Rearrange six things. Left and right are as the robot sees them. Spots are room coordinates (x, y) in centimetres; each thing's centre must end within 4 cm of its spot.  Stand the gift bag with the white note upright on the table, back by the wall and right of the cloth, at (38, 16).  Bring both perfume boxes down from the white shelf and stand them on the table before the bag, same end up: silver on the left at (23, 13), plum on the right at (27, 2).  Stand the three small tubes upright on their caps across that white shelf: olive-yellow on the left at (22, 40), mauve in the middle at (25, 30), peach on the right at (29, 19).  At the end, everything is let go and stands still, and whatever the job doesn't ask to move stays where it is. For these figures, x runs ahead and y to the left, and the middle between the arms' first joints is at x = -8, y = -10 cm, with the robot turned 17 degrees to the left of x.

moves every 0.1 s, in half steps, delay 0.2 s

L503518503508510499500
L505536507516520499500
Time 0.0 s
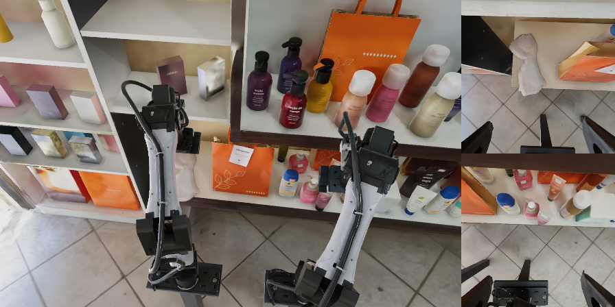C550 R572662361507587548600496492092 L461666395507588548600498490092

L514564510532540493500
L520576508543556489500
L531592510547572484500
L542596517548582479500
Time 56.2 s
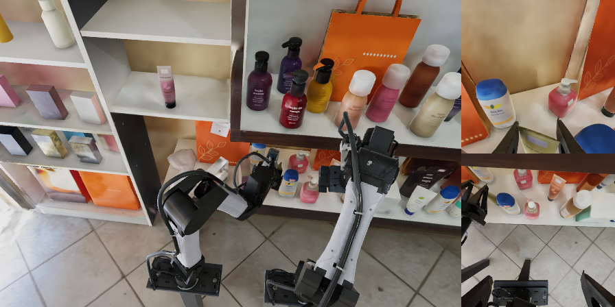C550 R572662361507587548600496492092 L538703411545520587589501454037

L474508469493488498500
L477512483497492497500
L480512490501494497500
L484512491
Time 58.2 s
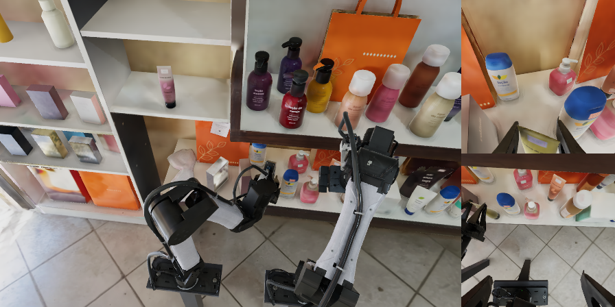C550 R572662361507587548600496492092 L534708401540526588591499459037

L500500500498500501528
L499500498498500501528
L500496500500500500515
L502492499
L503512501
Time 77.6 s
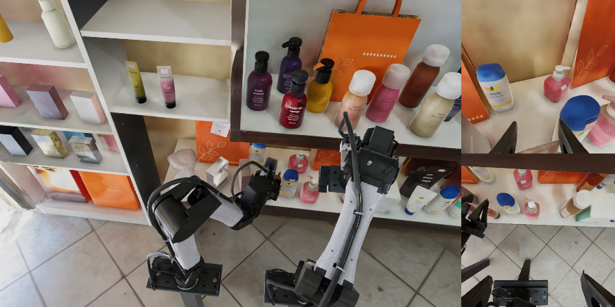C550 R572662361507587548600496492092 L536706404547521586588499452041

L487506494
L490506495
L492500496
L495500498
L495500498
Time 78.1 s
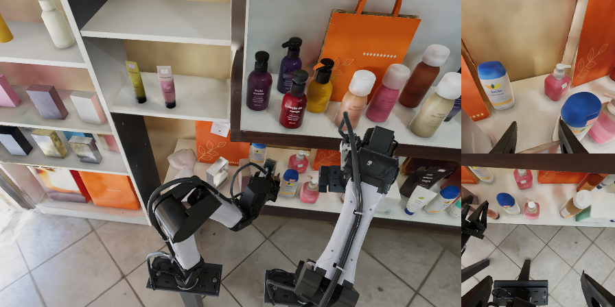C550 R572662361507587548600496492092 L536707403547521586588499452041

L495500498
hold
hold
hold
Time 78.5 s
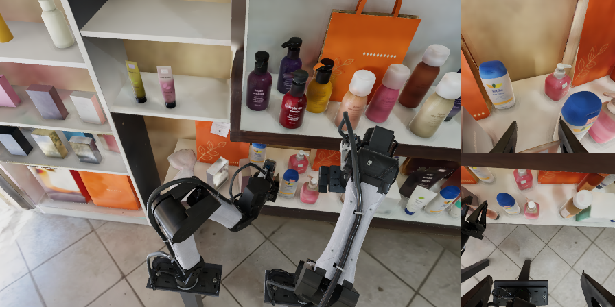C550 R572662361507587548600496492092 L535706403547521586588499453041

hold
L500500500500500500524
L500500500500500500524
L500500500500500500513
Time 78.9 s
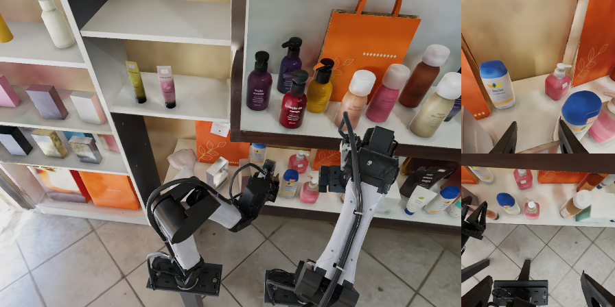C550 R572662361507587548600496492092 L535707403547521586588499453045

L501500497
L501512497498500501500
L499526498
L501548496496500501500
L500568494493500505500
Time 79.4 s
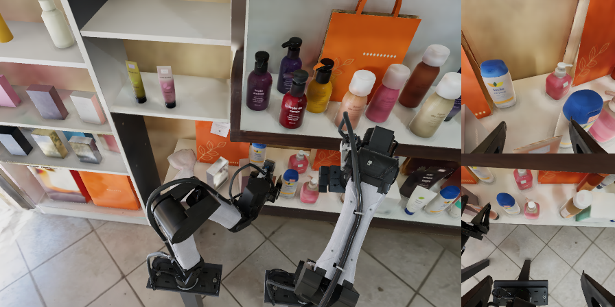C550 R572662361507587548600496492092 L534707403546521586588499453063

L499582490490500508500
L499578490491500505500
L501568491492502503500
L501562491492500503500
